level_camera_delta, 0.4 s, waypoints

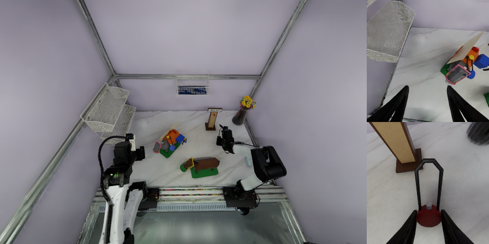R 311 840 507, 3 74 67, 99 6 -11, 41. L -267 643 323, -9 64 77, 99 0 12, 71. Camera 892, 1 77 63, 100 -1 0

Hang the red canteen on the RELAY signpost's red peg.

R480446553546494498459 L500500500500500500501
